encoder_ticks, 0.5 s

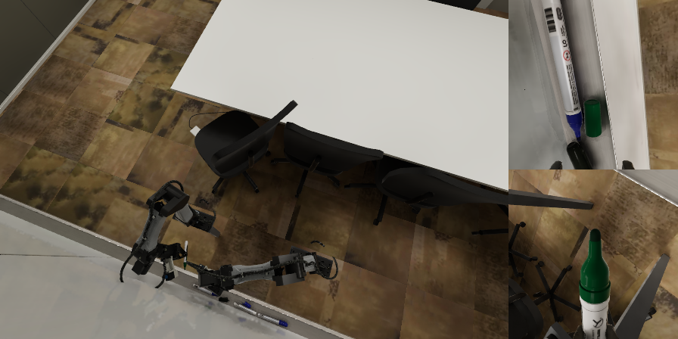R joints -12 81 46 -69 -30 -44, 176 -261 88, -9 54 -84, 44 -73 -52, 13. L joints -62 116 83 -38 -15 42, 248 -69 65, 38 -16 -91, -90 16 -40, 38. Camera 92 55 1305, -33 -12 -94, -34 94 0
1908,2965,2570,1265,1702,1548,13,1337,3363,2991,1616,1875,2521,38

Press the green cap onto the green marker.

1906,2961,2582,1232,1682,1526,0,1338,3370,2986,1621,1852,2508,38
